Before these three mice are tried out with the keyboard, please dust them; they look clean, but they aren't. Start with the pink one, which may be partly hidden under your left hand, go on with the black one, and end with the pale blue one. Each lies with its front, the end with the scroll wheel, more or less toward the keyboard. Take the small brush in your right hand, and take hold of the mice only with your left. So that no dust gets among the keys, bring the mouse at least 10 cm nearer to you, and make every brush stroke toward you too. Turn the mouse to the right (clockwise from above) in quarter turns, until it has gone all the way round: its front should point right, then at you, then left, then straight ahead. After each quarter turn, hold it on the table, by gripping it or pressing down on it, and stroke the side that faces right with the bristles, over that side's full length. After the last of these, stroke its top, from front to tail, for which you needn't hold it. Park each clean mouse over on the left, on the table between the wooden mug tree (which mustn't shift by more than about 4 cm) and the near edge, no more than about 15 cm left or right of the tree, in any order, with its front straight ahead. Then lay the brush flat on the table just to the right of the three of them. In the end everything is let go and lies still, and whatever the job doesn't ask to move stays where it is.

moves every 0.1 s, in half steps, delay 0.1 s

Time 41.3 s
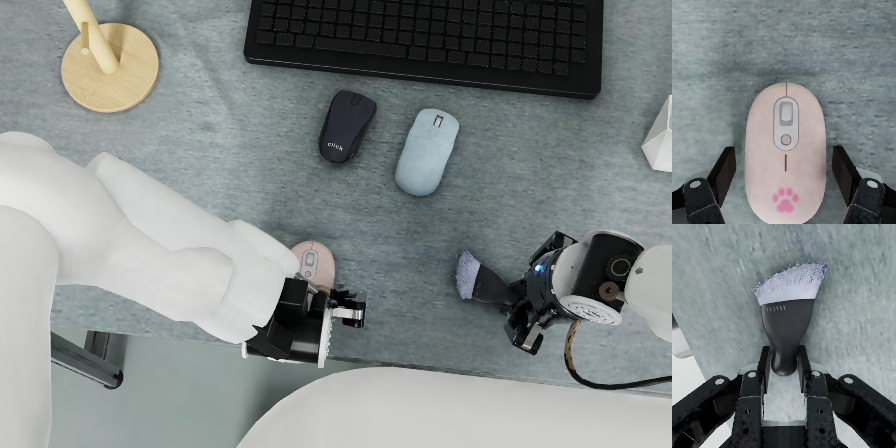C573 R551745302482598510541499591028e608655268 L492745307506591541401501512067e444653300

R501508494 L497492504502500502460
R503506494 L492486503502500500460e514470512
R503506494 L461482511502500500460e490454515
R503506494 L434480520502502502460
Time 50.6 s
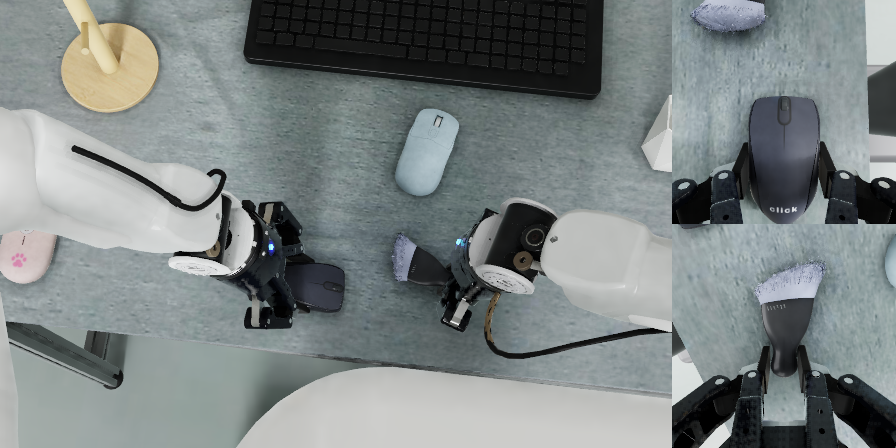C573 R530742308485599507540500592028e592659278 L492744306541591495511501599053e436639303

R457508511e458520505 L504502502
R474506505e476516499 L504504502
R490506499 L504504502
R494502499 L502504500
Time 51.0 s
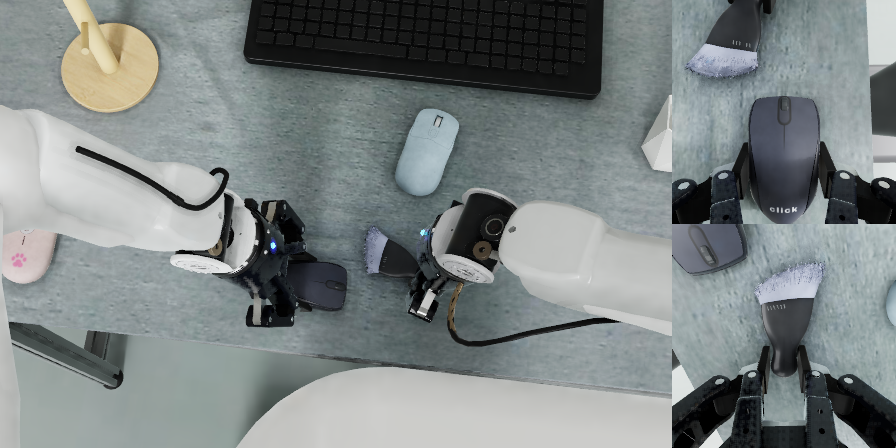C573 R525744310486599507540500592028e585661279 L493744306542591495511500599053e436639304

L500504500
L500504500
L500504500
L500504500
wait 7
R487500495500498498490
R475500489
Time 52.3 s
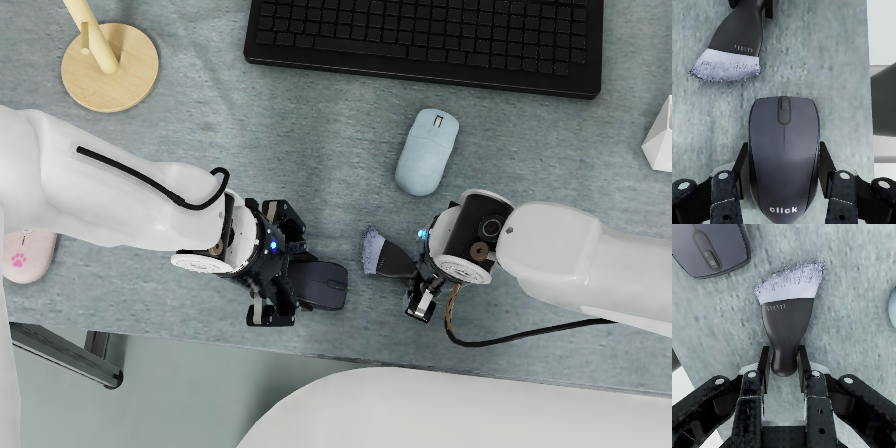C573 R524744309486599507539500592028e584662279 L493744306542591495511500599053e436639304

R468500486
R470502483
R486502467
R500502450
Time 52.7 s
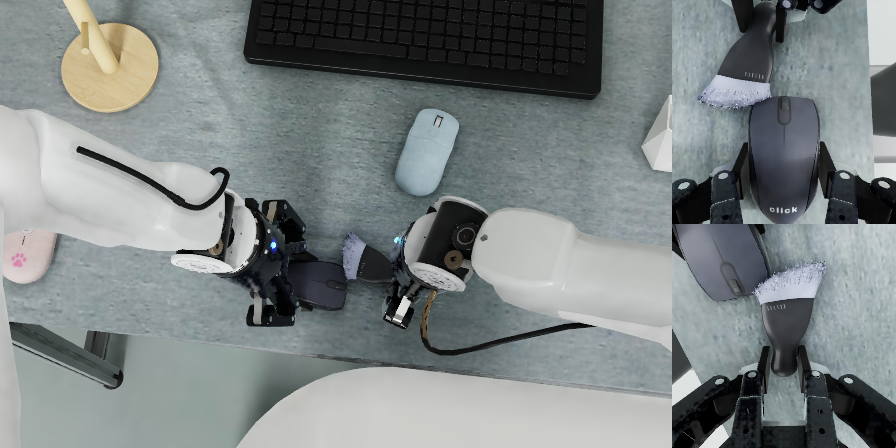C573 R518743307486599508540498592028e582663279 L493744306542591495511500599053e436639304

R500502434
R498502432
R492502432
R490502435
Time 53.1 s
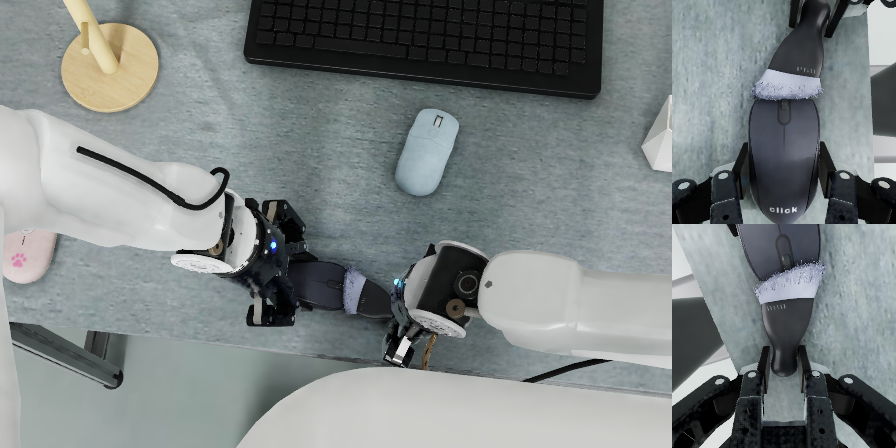C573 R518744294487599507539499592028e584666276 L493744306542591495511500599053e436639304

R486500449
R485500461e496518484
R499500474e506514485
R514502478
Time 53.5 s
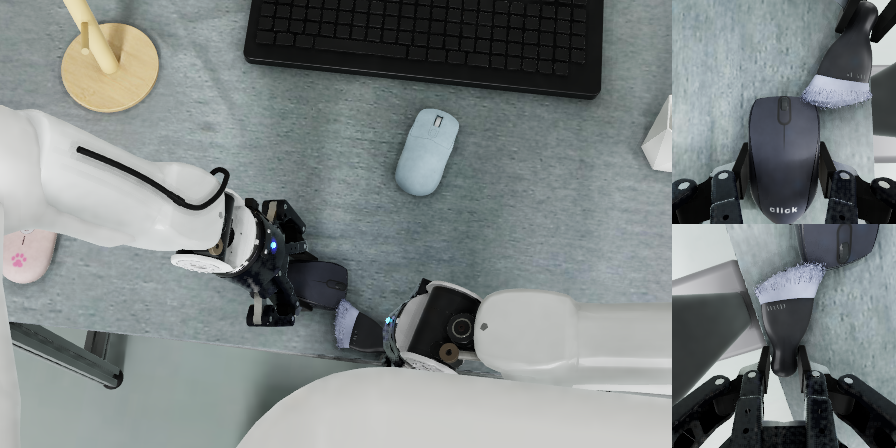C573 R516744287486599507539499592028e585668274 L493744306542591495511500599053e436639304

R533502488 L500502498500504500490
R539500491 L500498498500506500490
R538502495 L500492498500530500490
R532502500 L500484498500552500490
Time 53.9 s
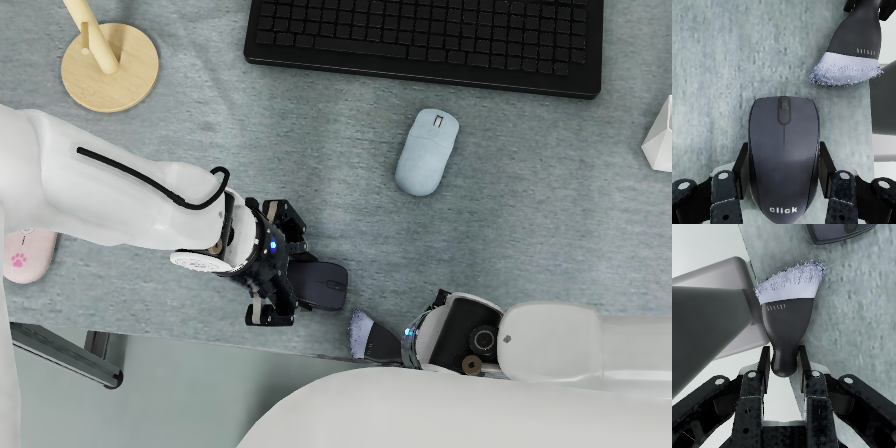C573 R522744285486599506539500592028e590668271 L492744305541591490521501598053e438639304

R519500508 L505486505502566500490
R510500515 L507492507502572498490
R505500522 L507496505502574498490
R505498524 L504496503502574500490
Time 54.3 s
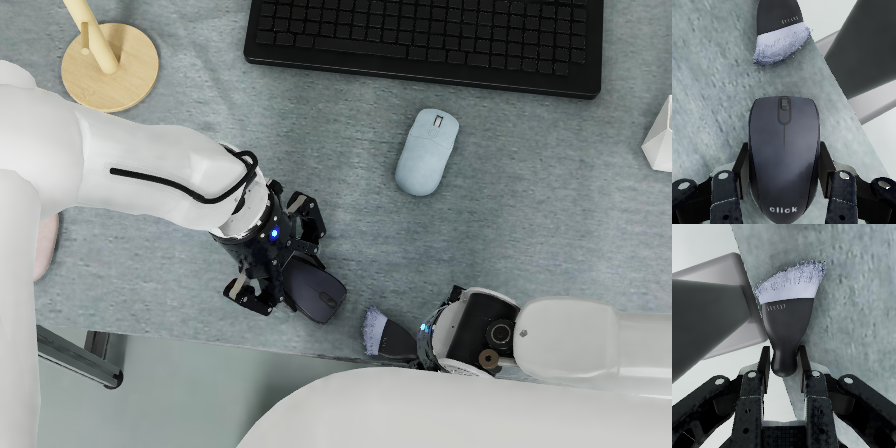C573 R525744287486599506539500592028e592666271 L492743305532590471567501575053e447637305

R503498524 L504496502502574500490
R503498522 L506496501502574500490
R503498522 L504498502502576500490
R503498522 L506498503500576500490
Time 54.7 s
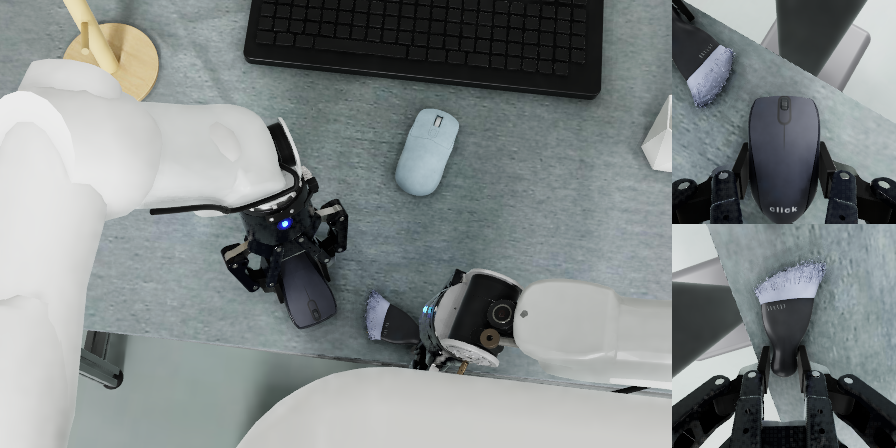C573 R525744291486599506539500592028e592665273 L491742305512590459596500528053e459637304

R503498524 L504500502500564500490
R501498522 L506504499500556500490e519520492
R501498522 L504506498500532500490e494522497
R503498522 L508506497500508498490
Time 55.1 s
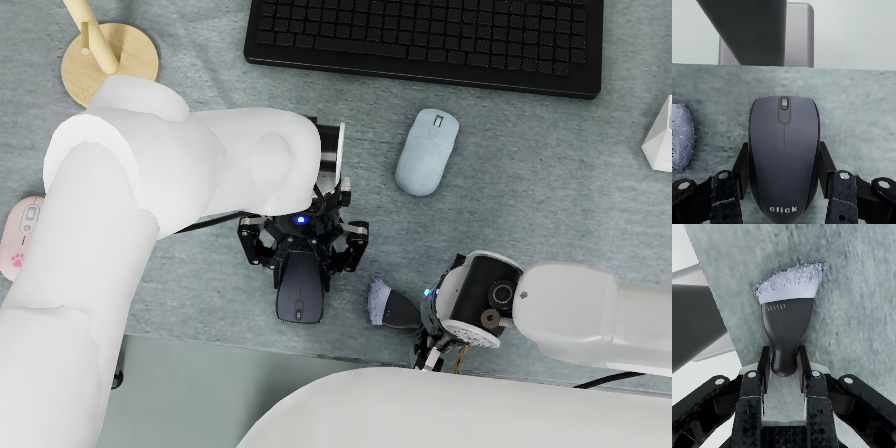C573 R526744296486599506539500592028e591664274 L492743305495591458599500490053e466640302

R503498524 L500504500
R503498524 L502504500
R503498522 Le488512499
R503498522 Le486510502
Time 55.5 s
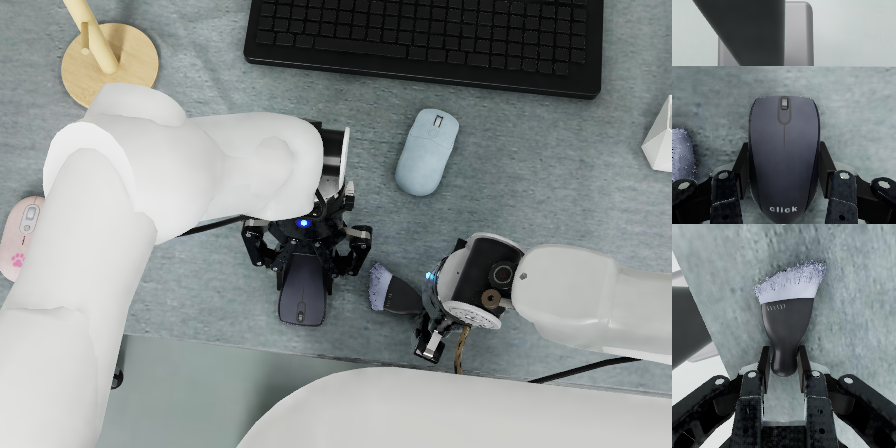C573 R526744300486599506539499592028e590663275 L492744305494591459599501488053e465641302

R501496522 L502490500498498498518
R501496524 L502480500498500498518
R503498524 L500456502500498500516
R503498522e496502500 L500440504
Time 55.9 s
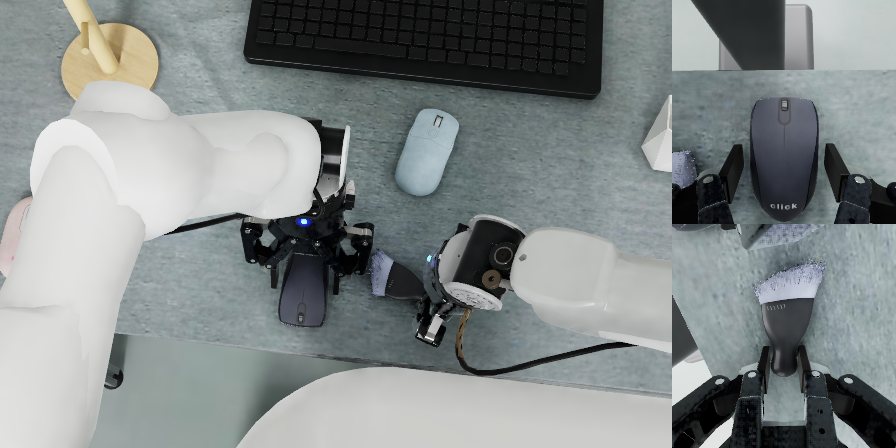C573 R527744304486599506539499592028e589663276 L491740304495590457599501489070e463639303

R503498522e494502501 L503452508500480500500
R502500518 L505474507500462500500
R502500520 L500490504498444500471
R501498522 L503494506496430498471
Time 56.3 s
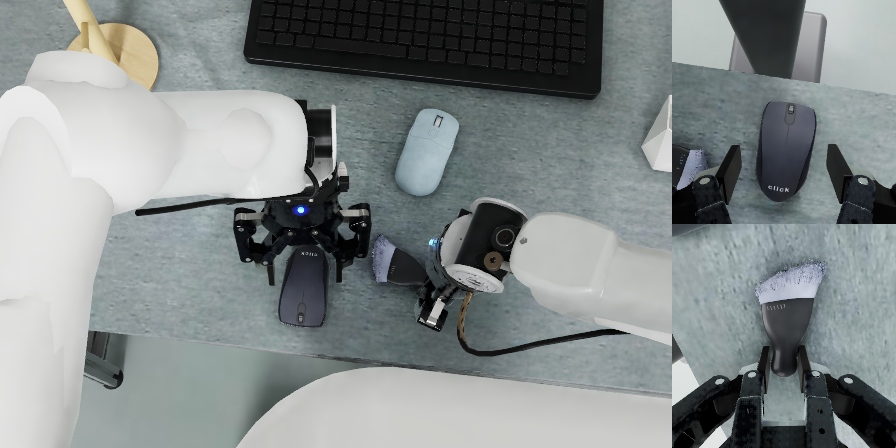C573 R527744308486599506539500592028e588663277 L492734305503590457600501510066e457634305

R503498522 L500498504494426499481
R501498522 L500498502494426499500e446498500
R501496522 L502498502494426499500e450490500
R501496522 L497496508498428500500
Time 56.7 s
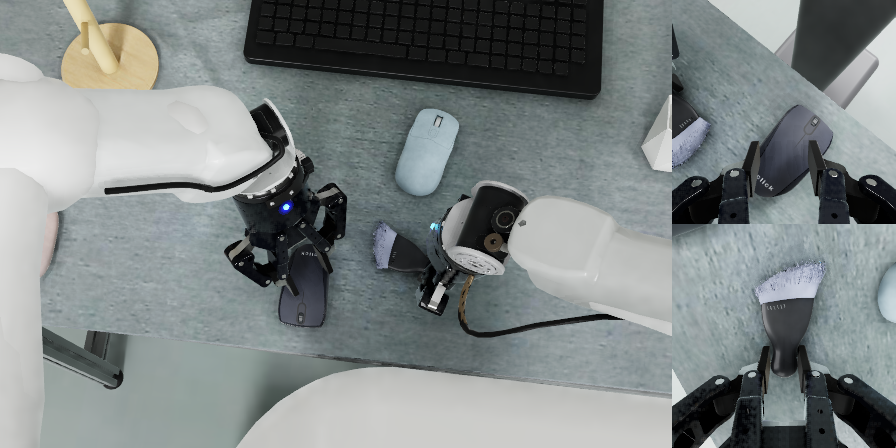C573 R528744312486599506539500592028e586662278 L493734306527589462579502561042e445635305

R498498516 L501496506498428496500
R493498513 L500498502495428495500
R479498509 L500504502496432497500e450508488
R464496506 L498510500496436497500e456516487
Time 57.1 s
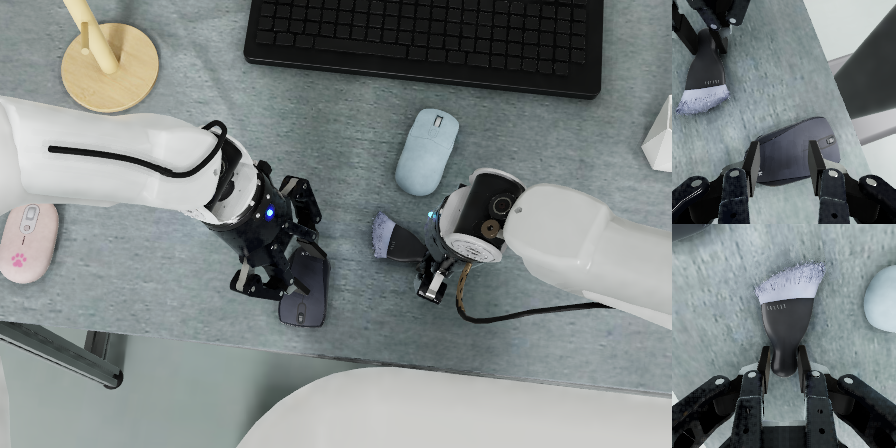C573 R527744315486599506539499592028e584662279 L494734307544587480536503593042e433636304

R456496505 L498510498498460498500
R454498505 L500508496500482498500
R462498505 L504502502502494498500
R470498504 L502502500
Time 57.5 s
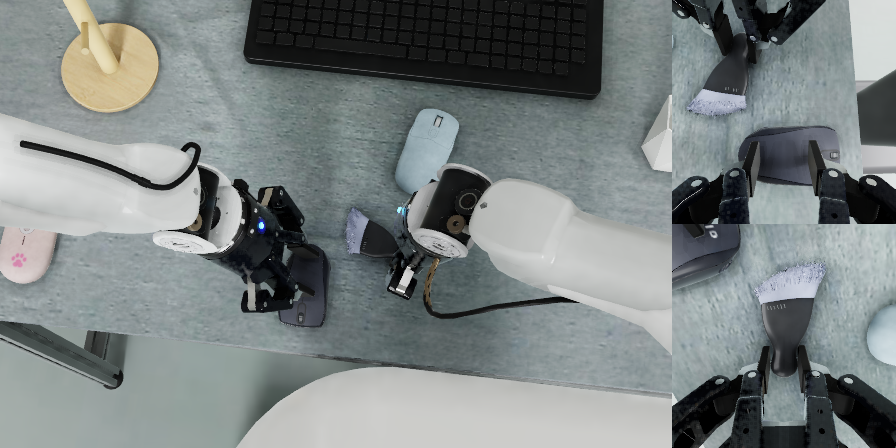C573 R519744316486599507539499592028e577663281 L493736307549587491512504599042e428638302

R486498504 L502502502
R494498503 L502504500
L504504498
L504504498
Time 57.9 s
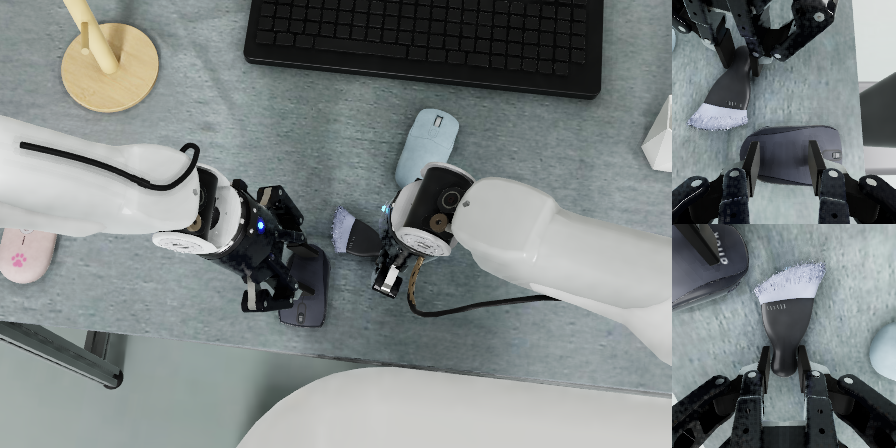C573 R516744316486599507538499592028e574663281 L493737308549587492511503599042e428639302

L502504498
L502504498
L502504496
L502504496
L502504498
L502504498
L502504496
L502504496
L502504496
L502504496
L502504496
L502504496
L502504496
R491500493 L502504496
R482500488 L502506496
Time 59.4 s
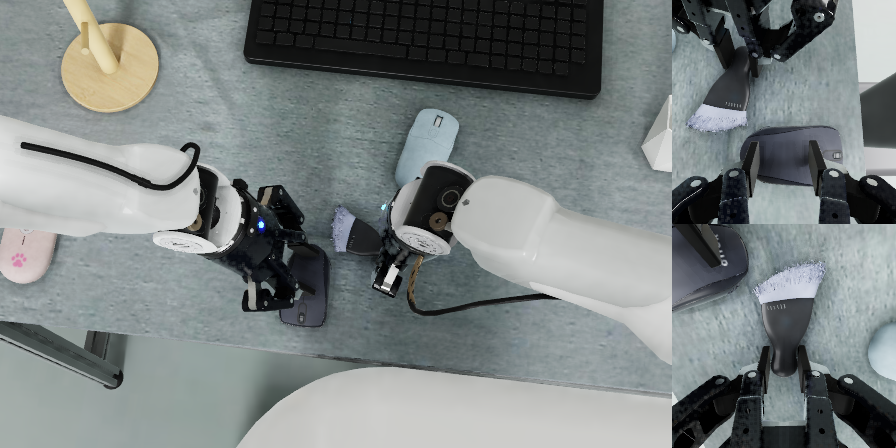C573 R516744316486599507539499592028e574663281 L494737308549587491511504599043e428639302

R476500483 L502506496
R476502481 L502506496
R492502469 L502506496
R506502453 L502506496
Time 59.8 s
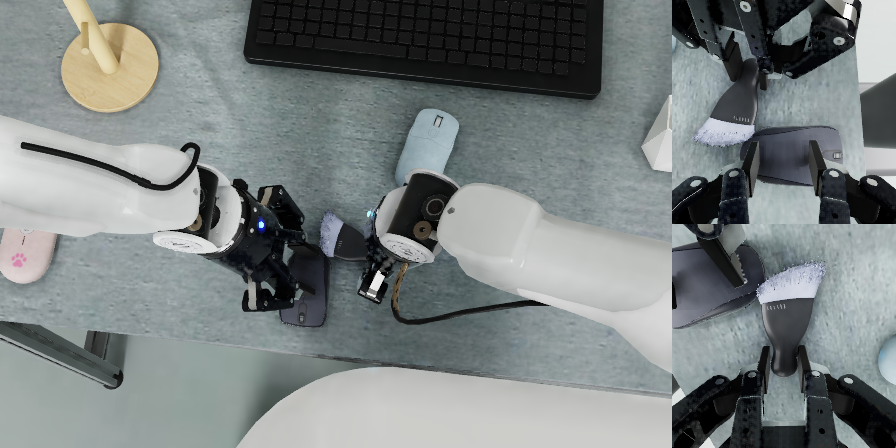C573 R512743313486599507540499592028e574664281 L494737308550586491511504599043e428639302

R511504442 L502506496
R507504439 L502506496
R500504434 L502506496
R496504432 L502506496
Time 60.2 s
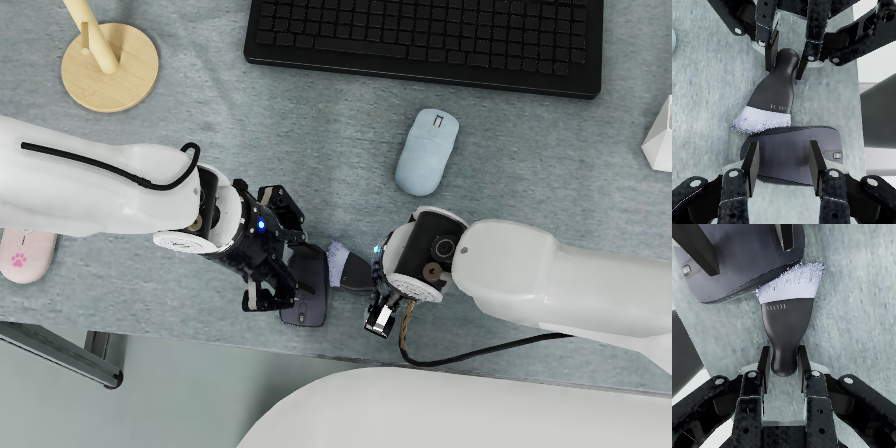C573 R514743304487599507540498592028e578666278 L494737308550586491511504599043e428639302

R492504430 L502506496
R492504430e513526470 L502506496
R492504432e511526471 L502506496
R490502437 L502506496
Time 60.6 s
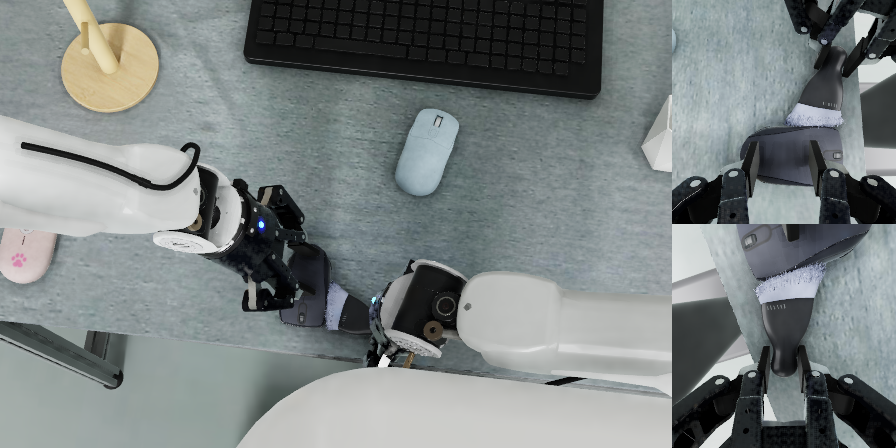C573 R513744290487599507539499592028e581670274 L494737308550586491511504599043e428639302

R486500449 L502506496
R481502458 L502506496
R500502470 L502506496
R523502475 L502506496
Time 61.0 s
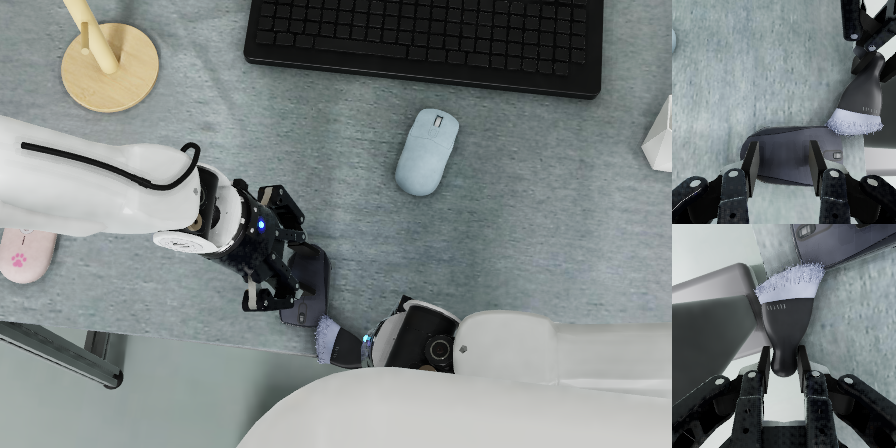C573 R511743282486599506539499592028e583672270 L494737308550586491511504599043e428639302

R548502484 L500498496
R559502487 L500490496
R554504498 L500474496498494500500
R547502506 L502458502498486500500
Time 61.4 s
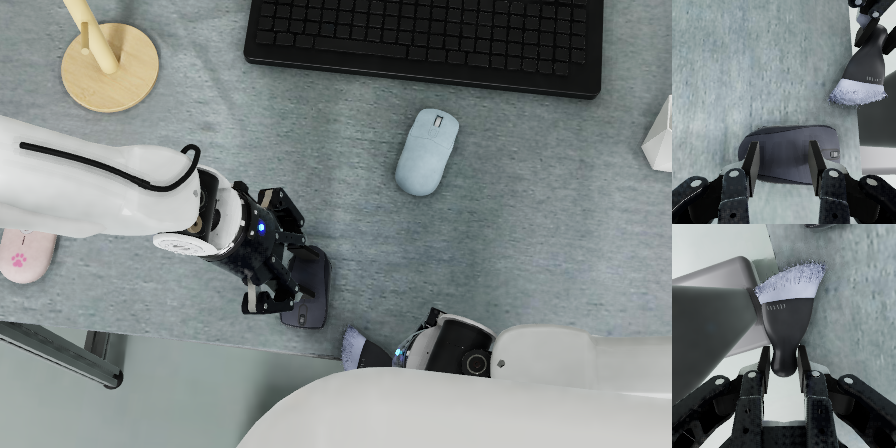C573 R521744280486599506539499592028e589670269 L493735307549587491509505599042e427638301

R527500527 L502466502494462503530
R513500545 L502482500489442505530
R507498558e497494508 L499494490484434504520
R505498558e495496509 L501498488484432502500e469538479
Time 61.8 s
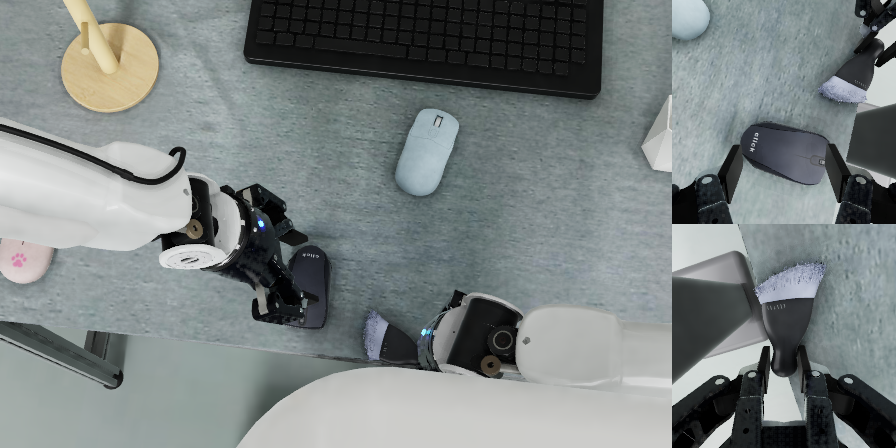C573 R525744288486599506538499592028e592668269 L493731307546588503471512595072e422638300

R504500554 L500498486484432500500e469548476
R503500556 L500498486484430498500
R505498558 L501498488483430494500
R505498558 L503498488485432492500
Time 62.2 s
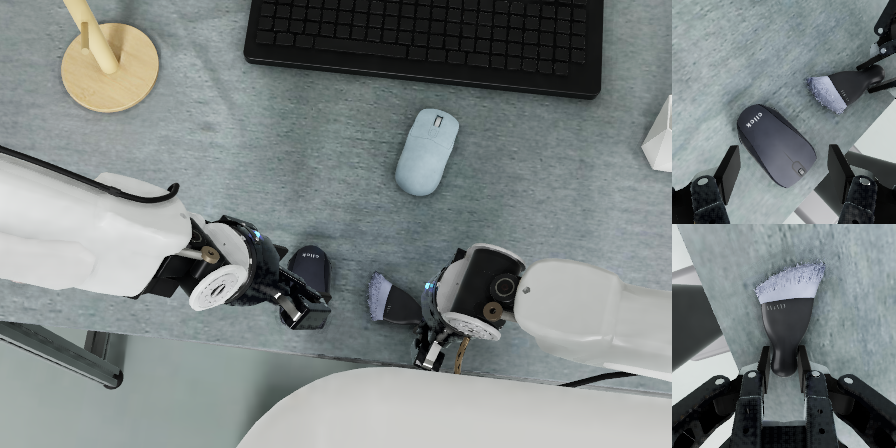C573 R526744297486599506539500592028e591667272 L492731305542590515432520570072e417646296

R505498556 L501500488485432492500
R502498554 L503500488487432490500
R501498542 L501500490489440489500
R500498530 L501500488491450489500
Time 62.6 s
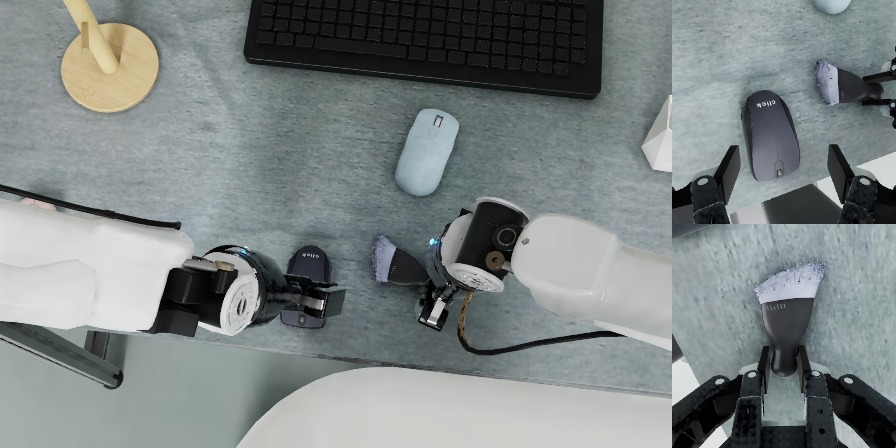C573 R528744309487599506539499592028e588664276 L492731303536589526407531521072e414659288

R500498514 L501500494497472492500
R498498504 L503500496498490496500
L502496504
L503496506e501492508
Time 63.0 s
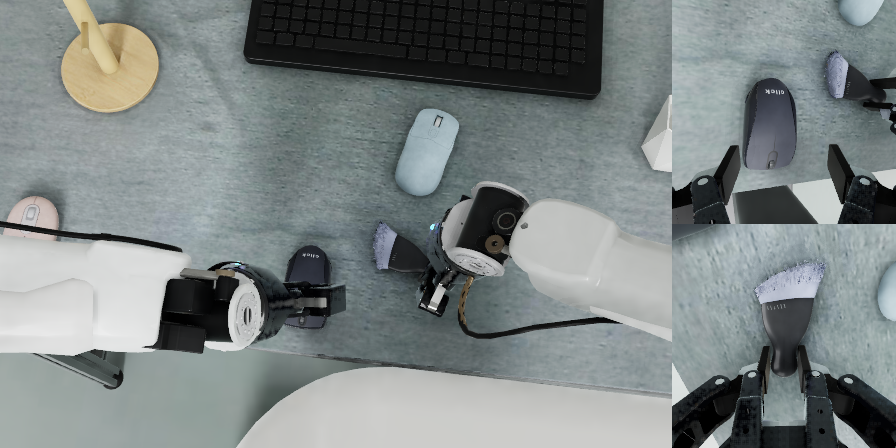C573 R528744311487599506539499592028e587664277 L492731302535589528406534508072e413665283

L502498504e501492508
L503494508
L502496504
hold
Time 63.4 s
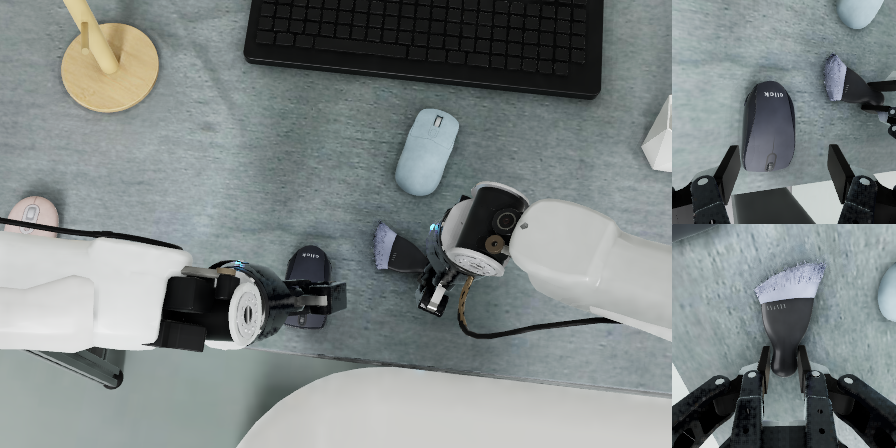C573 R528744311486599506539499592028e587664277 L492731302535589529406534508072e413664284

hold
hold
L502500500503500506500
L500500500505500511500
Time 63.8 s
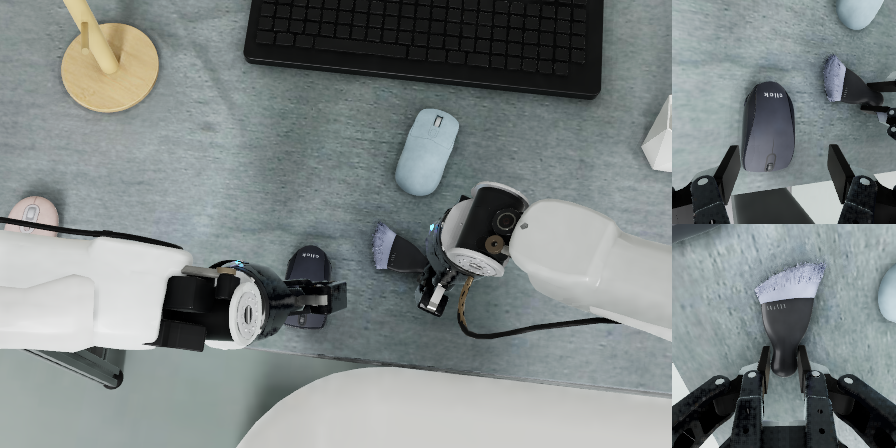C573 R528744311486599506539499592028e587664277 L492731302534589530406533508072e415663285

L504502500511500527500
L503502506519498544500
L503512526524502546500e641428584
L503530538521504542500e627458551
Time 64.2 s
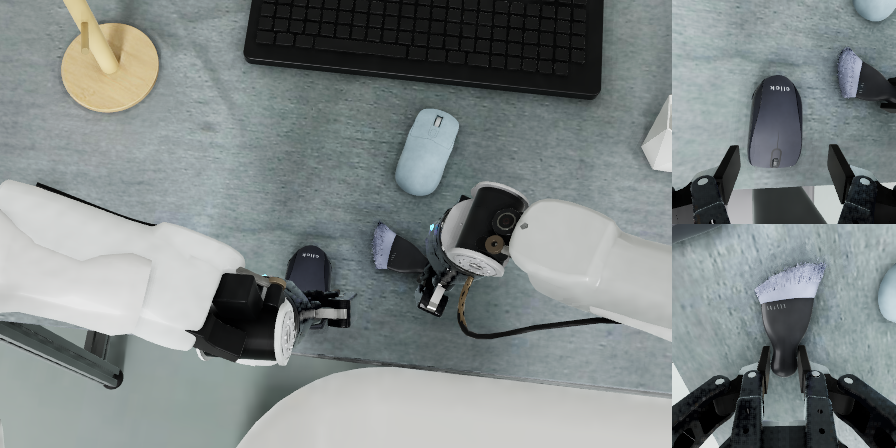C573 R528744311486599506539499592028e587664277 L491734302512592537401510507072e429657295

L508542533513504521500
L506554517
L498542504
L498524498e527488507
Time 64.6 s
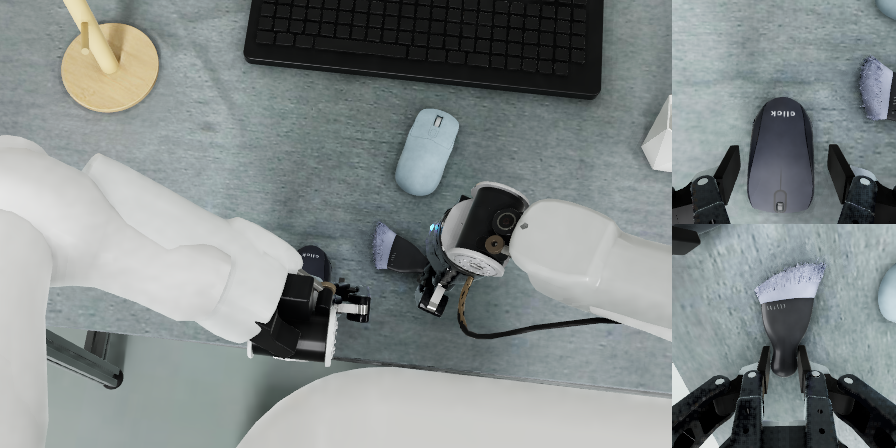C573 R528744311486599506539499592028e587664276 L493742307504591542400501509072e442655299

L500512498500500500460e523482509
L501500508504502502460
L498500504502500500460
L498500502500500500460
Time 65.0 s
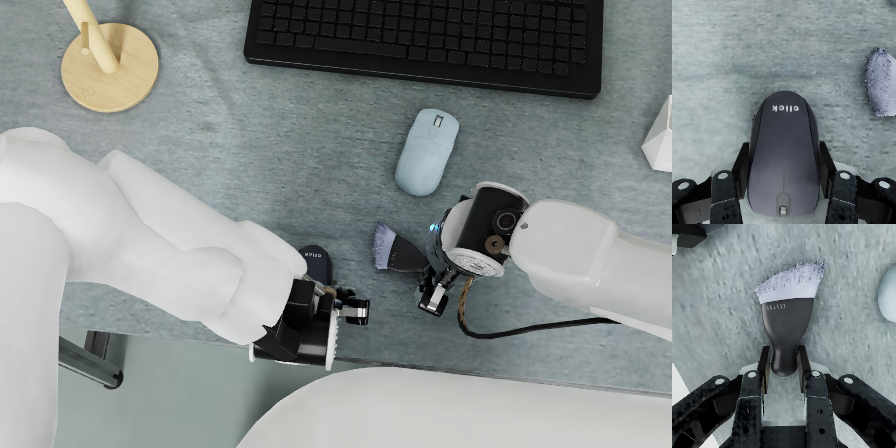C573 R528744311486599506539499592028e587664276 L493744306504591542400501509054e446653300

L496500502500500500460
L496500502500500500460
L498496500500506500490
L498492500500514500490
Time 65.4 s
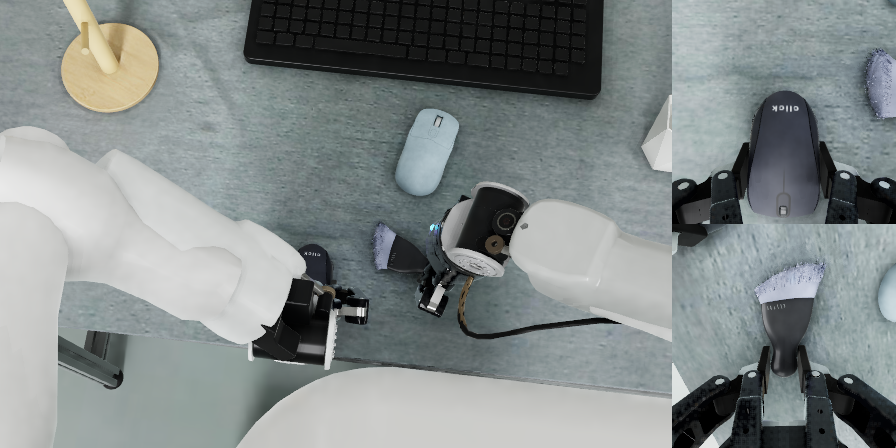C573 R528744311486599506539499592028e587664276 L493744306505591542401501510054e446652301

L500488502500538500490e518446520
L500488504500560500490e523428523
L501488510504572502490
L497494506502574502490
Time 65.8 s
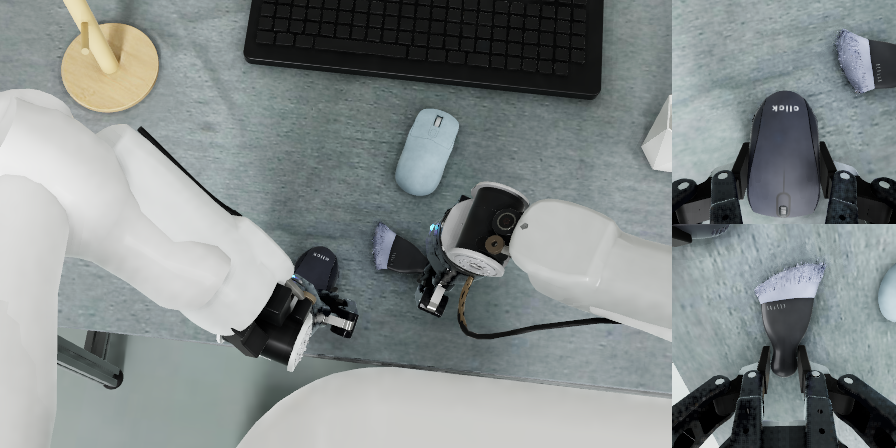C573 R528744311486599506539499592028e587664276 L493743306522590537412502548054e449642304

L496496502500574502490
L497496504502574504490
L497498506502574502490e494474503
L497498506502574502490e480484502
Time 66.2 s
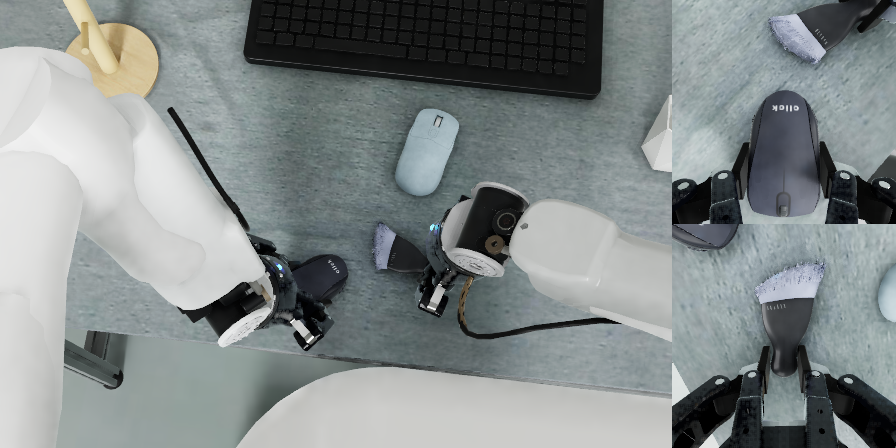C573 R528744311486599506539499592028e587664276 L494742305538590519453501588054e453633305

L491502509502570502490
L495504507502572502490
R492500501 L499504506502560502490e490504499
R484500502 L498506504502544500490e474512499
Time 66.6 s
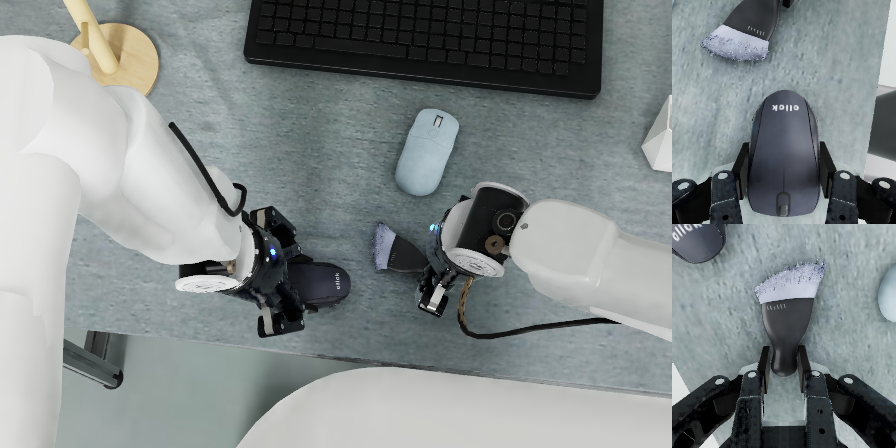C573 R527744311486599506539499592028e586664277 L493743306542591499503500600054e452631306

R474500503 L497508504500518498490
R470500504 L498506502
R478500503 L500506500e473516497
R488500501 L502506498e468520498
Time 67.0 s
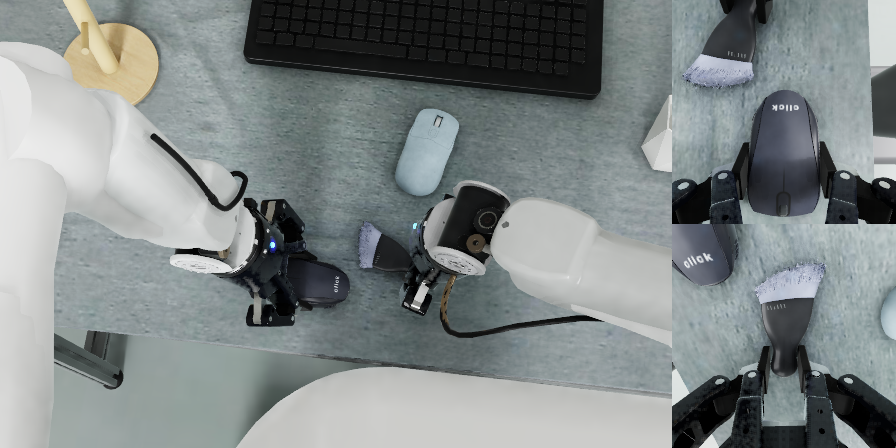C573 R522744311486599506538499592028e583664277 L493744306542591495511500599054e449633306

R496500502 L498506498
L498504498
L498504498
L498504498
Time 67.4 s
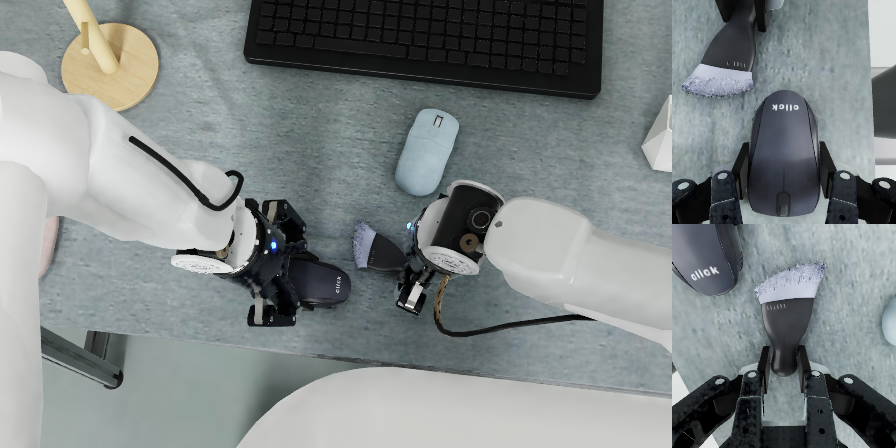C573 R522744312486599506539499592028e582665278 L493744306543590495510500599054e446635305

L498504498
L498504498
L498504498
L498504498
L498504498
L498504498
L498504498
L498504498
L498504498
R489500493 L498504498
R480500486 L498504498
R473500479 L498504498
R475502479 L498504498
R491504475 L498504498e482510498
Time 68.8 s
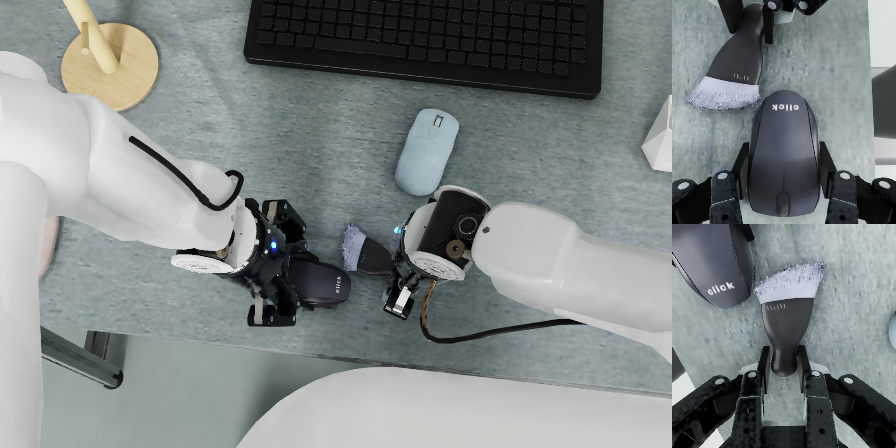C573 R518743309486599507539499592028e581665277 L493744306543590495510500599054e445635305

R507504473 L498504498e479512496
R516504464 L496504498
R511504454 L496504498
R506506447 L498504498
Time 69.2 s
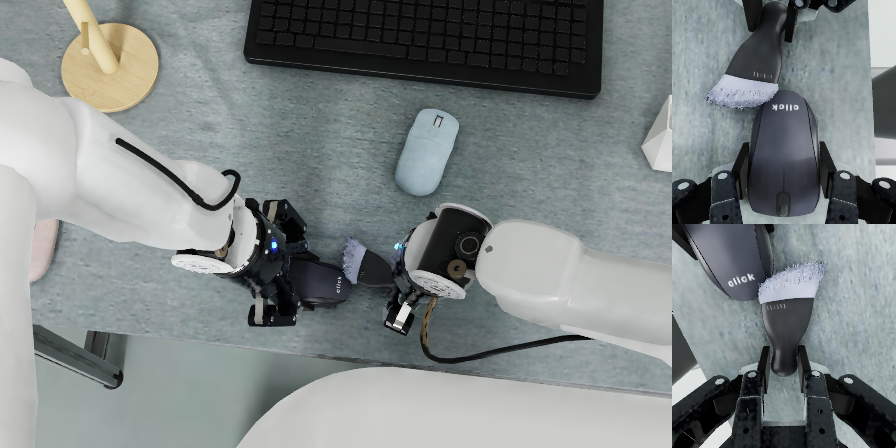C573 R519743305486599507540498592028e583666276 L493744306543590495511500599054e443636305

R504504447 L498504498
R498504446 L496504498
R494504446 L496504498
R486504451 L498504498
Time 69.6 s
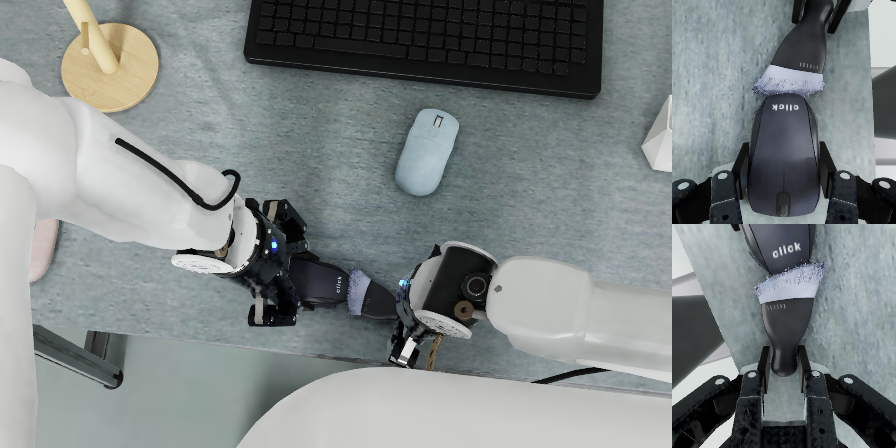C573 R520743295487599507540499592028e586668273 L493744306543590495511500599054e443636305

R483502458 L498504498e488508497
R476500467 L496504498e488508497
R473502473 L496504498
R491502477e500514484 L496504497
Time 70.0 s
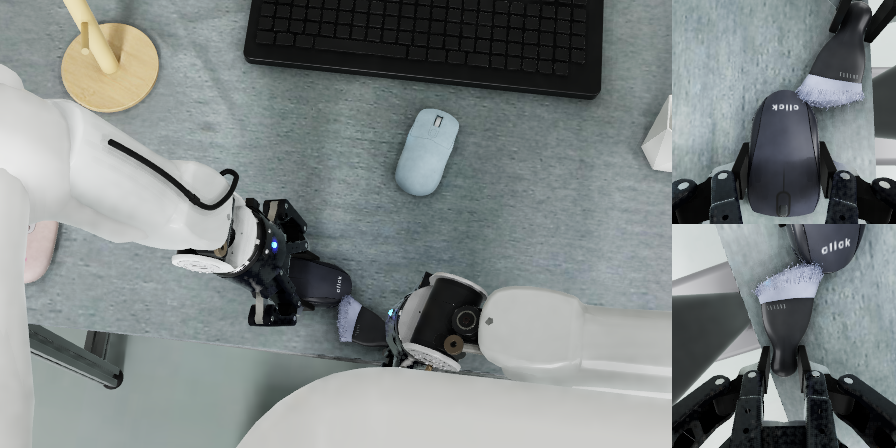C573 R516744289487599507539499592028e586670271 L493744307543590495510500599054e442636305

R512500478e518510482 L496504497
R534502482 L496502497500504502490
R543502489 L496498497500508502490
R540504495 L498492496498530502490
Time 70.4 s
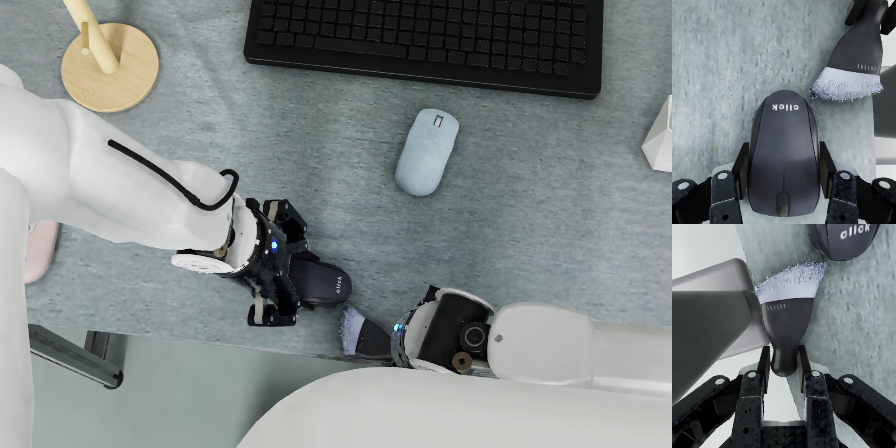C573 R520743286486599507539499592028e589671268 L493744306542591494513500599054e443636305

R534504498 L500484500500552500490
R519502506 L503486508502566500490e525492503
R509500511 L503494506502572500490e530502500
R502500520 L507498505502572498490
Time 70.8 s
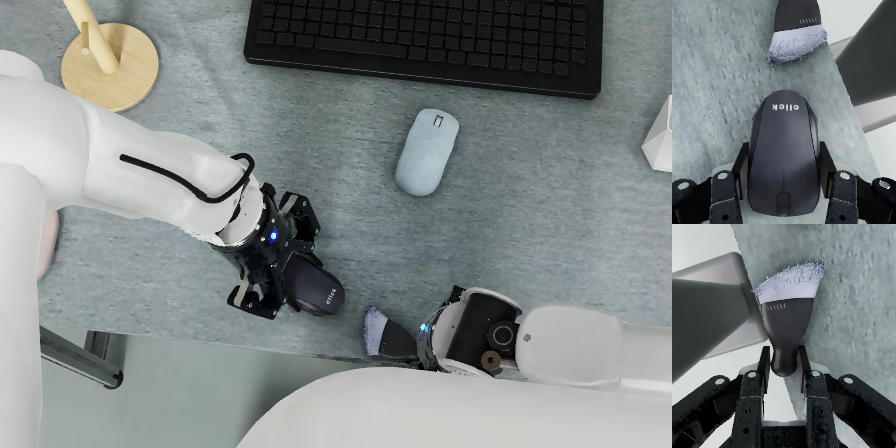C573 R525744286486599506539500592028e593670267 L492742306536591478550501587054e447634305

R502500520 L504500500500574500490
R500500520 L502500502500574502490
R500500520 L502500504502574502490
R500498520 L504500502502576500490e543516491
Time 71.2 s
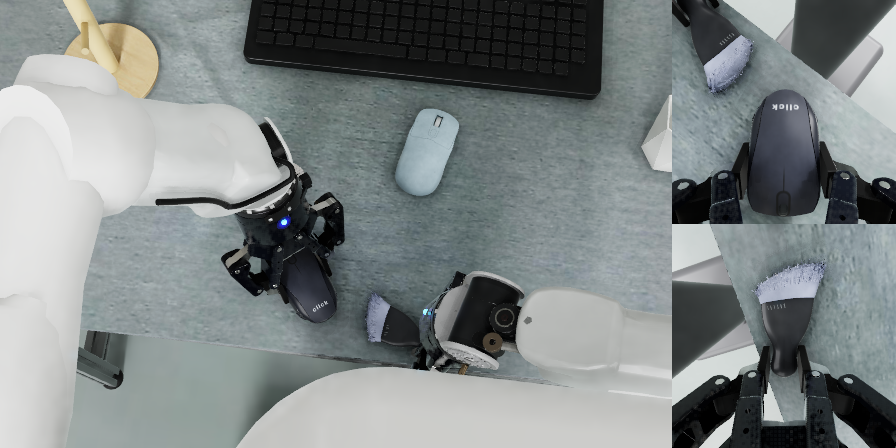C573 R525744290487599506539500592028e592669269 L492742306520590462588501548054e457636305

R500498520 L504500502500574500490e535520490
R500500520 L506504499500562498490
R500500520 L506506499500554500490
R500500520 L502506498500532502490
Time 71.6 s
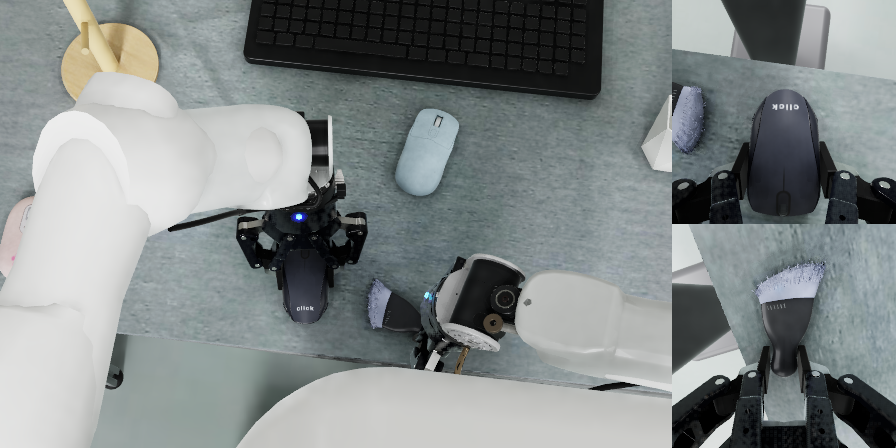C573 R526744295487599506539500592028e591668270 L492743306497590458600500494054e465639303

R500498520 L504506498500512500490e490518499
R500498520 L500506500e476520501
R500500520 L502506500
R500500520 L502504500
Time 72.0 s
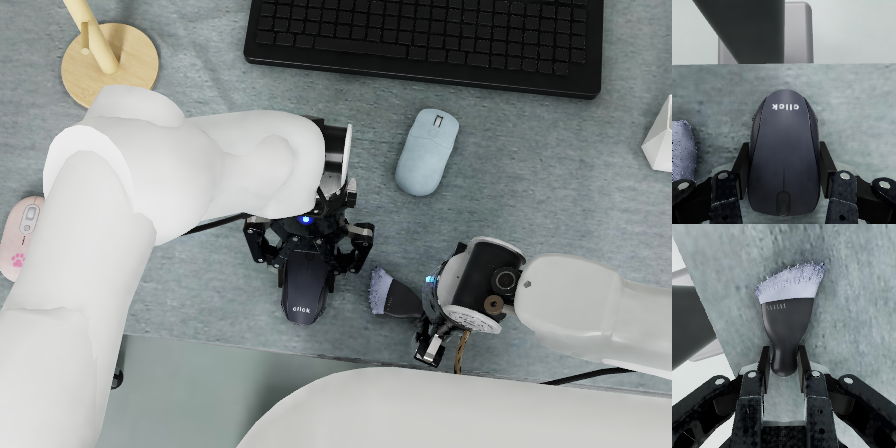C573 R526744299487599506539499592028e591667272 L492744306495590458599500489054e466642302

R500500520
R500498520 L500490500500500500518
R500498520 L500480500500500500518
R500500520 L500458504502498500515
